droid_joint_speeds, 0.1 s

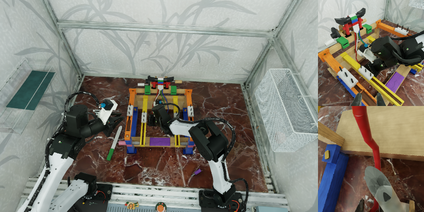R joints 42 121 72 7 1 35, 405 53 34, 56 48 -67, 24 -87 -43, 16. L joints -11 44 52 -31 31 13, 246 160 297, 65 -66 -37, -71 -70 0, 16. Camera -155 -23 967, 57 3 -82, 6 -100 0

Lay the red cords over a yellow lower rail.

[-0.01, 0.01, 0.01, 0.01, 0.00, 0.00, 0.81, 0.00, 0.00, 0.00, 0.00, 0.00, 0.00, 0.81]
